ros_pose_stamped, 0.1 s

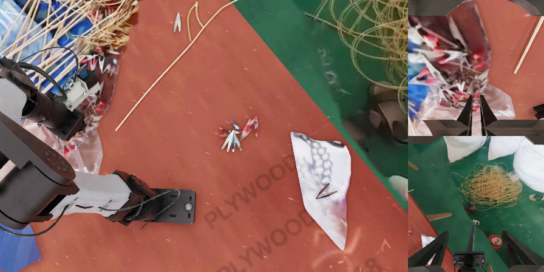R 276 -357 327, 51 -1 -86, -1 -100 0, 92. L 170 485 33, -2 -1 -100, -54 -84 2, 14. Camera 2 -4 844, 17 23 -96, 5 -97 -23
right_pose: {position: {x: 0.2761, y: -0.3568, z: 0.3265}, orientation: {x: 0.964, y: -0.005, z: 0.265, w: 0.002}}
right_gripper: {position: 0.0922}
left_pose: {position: {x: 0.1702, y: 0.4850, z: 0.0332}, orientation: {x: 0.959, y: -0.283, z: -0.008, w: 0.006}}
left_gripper: {position: 0.0144}

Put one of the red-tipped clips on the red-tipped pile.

right_pose: {position: {x: 0.2761, y: -0.3568, z: 0.3267}, orientation: {x: 0.964, y: -0.005, z: 0.265, w: 0.002}}
left_pose: {position: {x: 0.1713, y: 0.4855, z: 0.0288}, orientation: {x: 0.956, y: -0.292, z: -0.004, w: 0.008}}
left_gripper: {position: 0.0277}
